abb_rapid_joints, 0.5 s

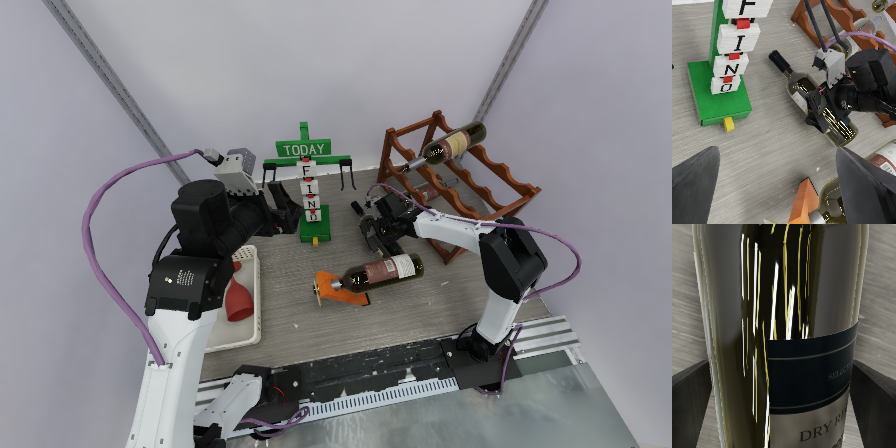R joints 27 110 73 -25 3 6, 380 -117 32, 44 16 -88, 35 -94 0, 87. L joints -16 67 89 -42 15 -14, 308 168 391, 80 -49 -34, -39 -86 31, 75. Camera -27 107 824, 53 -8 -84, -17 -99 -1
T_ROB_R: MoveAbsJ [27.1,109.9,72.7,-24.7,3.5,5.8], vmax, fine, tool0;
T_ROB_R: g_MoveTo 87.1;
T_ROB_L: MoveAbsJ [-15.7,67.0,88.6,-42.2,15.0,-13.6], vmax, fine, tool0;
T_ROB_L: g_MoveTo 74.6;

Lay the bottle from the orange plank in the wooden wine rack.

T_ROB_R: MoveAbsJ [26.7,105.5,81.4,-38.2,2.1,2.4], vmax, fine, tool0;
T_ROB_R: g_MoveTo 88.2;
T_ROB_L: MoveAbsJ [-8.6,65.0,84.3,-56.7,35.6,16.2], vmax, fine, tool0;
T_ROB_L: g_MoveTo 74.2;
